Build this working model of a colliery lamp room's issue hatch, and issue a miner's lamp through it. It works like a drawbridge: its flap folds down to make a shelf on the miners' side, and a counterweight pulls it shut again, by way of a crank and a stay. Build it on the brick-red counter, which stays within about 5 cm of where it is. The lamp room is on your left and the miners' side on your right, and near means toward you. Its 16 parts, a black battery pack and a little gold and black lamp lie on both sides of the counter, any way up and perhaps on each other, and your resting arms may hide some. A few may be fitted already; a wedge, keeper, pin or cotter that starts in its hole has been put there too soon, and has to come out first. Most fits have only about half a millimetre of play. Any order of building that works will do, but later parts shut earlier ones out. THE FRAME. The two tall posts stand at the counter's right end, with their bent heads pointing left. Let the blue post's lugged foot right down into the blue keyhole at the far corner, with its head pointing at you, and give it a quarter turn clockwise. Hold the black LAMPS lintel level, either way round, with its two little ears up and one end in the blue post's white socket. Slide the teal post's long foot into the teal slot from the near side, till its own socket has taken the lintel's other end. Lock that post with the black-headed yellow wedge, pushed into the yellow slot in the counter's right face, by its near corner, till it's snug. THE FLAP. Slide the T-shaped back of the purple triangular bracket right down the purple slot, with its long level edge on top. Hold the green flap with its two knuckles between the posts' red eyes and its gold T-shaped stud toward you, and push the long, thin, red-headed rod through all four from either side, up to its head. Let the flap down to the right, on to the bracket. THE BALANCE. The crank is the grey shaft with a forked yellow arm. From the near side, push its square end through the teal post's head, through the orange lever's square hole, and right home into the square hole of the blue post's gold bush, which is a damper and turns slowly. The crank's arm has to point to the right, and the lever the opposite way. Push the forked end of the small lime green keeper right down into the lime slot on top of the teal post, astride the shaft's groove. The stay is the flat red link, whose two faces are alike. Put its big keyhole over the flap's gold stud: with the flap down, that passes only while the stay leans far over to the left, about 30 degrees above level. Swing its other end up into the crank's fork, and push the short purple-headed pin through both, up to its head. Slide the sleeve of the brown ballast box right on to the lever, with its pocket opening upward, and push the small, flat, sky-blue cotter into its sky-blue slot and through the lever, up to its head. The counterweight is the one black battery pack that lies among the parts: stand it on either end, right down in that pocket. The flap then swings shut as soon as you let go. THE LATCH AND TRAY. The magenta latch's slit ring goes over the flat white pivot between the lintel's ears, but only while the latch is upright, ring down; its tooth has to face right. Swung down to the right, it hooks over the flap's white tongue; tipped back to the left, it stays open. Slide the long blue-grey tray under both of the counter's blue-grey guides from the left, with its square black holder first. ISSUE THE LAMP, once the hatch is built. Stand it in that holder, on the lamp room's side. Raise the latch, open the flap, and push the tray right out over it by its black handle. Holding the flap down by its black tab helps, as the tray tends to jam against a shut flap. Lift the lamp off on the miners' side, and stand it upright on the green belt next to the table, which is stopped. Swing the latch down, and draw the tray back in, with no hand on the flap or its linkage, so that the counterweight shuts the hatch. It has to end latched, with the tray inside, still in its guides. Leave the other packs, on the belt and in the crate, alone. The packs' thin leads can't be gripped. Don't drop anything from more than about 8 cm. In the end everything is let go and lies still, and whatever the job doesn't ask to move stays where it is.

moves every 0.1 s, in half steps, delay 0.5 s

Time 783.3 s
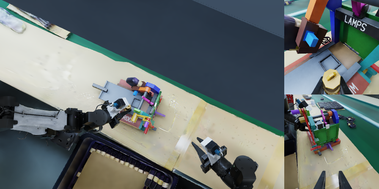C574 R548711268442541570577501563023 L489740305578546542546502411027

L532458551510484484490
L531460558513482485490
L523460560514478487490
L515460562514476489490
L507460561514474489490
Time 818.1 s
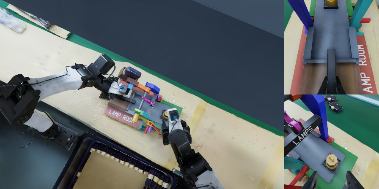C574 R528730292481561577597501523049 L483746315565571472460500408014

R493516530
R490500534
R489488537507498505500
R488482535508498507500
R487482533508498507500
R489484528505498506500
R490484525505498506500
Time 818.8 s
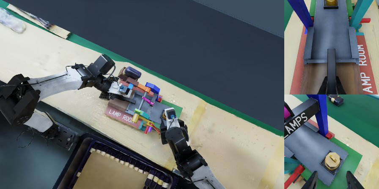C574 R527738293484565574597498523049 L483746315565571472460500408014

R492482520505498506500
R493480517505498506500
R492480515503498505500
R494480514503498505500
R494482514503498505500
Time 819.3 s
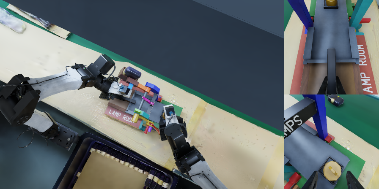C574 R527739297483564575597498523049 L483746315565571472460500408014

R495488509
R497494504
hold
hold
hold
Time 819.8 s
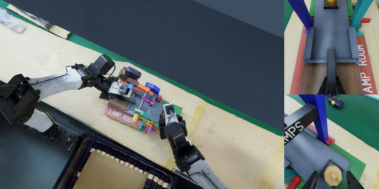C574 R526737298482562576597500523049 L483746315565571472460500408014

hold
hold
R502502499500502500474
R502502499500502500474
R502502499500502500485
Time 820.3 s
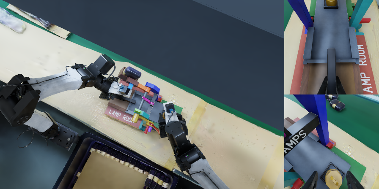C574 R526736299481561576597501524049 L483746315565571472460500408014

hold
hold
hold
R502502499499500498476
R502502499499500498476
R500502500499500498478
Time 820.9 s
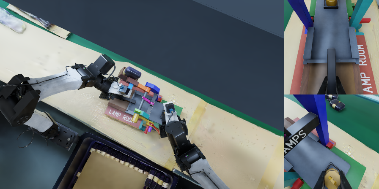C574 R526736299481561576597501524023 L483746315565571472460500408014

R502502499500500500478
R502502499500500500478
hold
hold
hold
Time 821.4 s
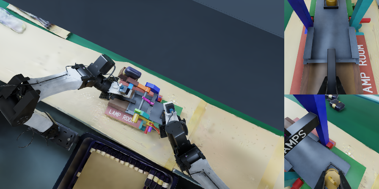C574 R526736299481562576597501524022 L483746315565571472460500408014

hold
R500496500
R500492500
R502484499
R502476499
R503460501
R504442503
R524434522503506501490
R544428541505512502490
R573438571505522502490
R588450589505526502490
R600472605503528501490
R609496609500526500490
R610514611498526501490
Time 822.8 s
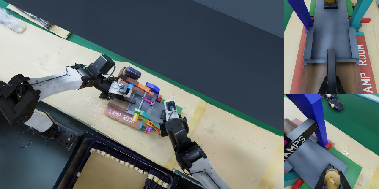C574 R529732302484563576598500520022 L483746315565571472460500408014

R608520612501524502490
R591526605502522504490
R580532596504522503490
R557538577504518503490
R546540562505516502490
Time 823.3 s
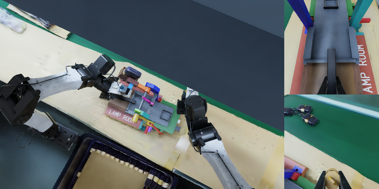C574 R552728323502562578600500497022 L483746315565571472460500408014

R528538544508510503490
R520532537510508502490
R512520530512504503490
R506514526512504503490
R503510521512502503490
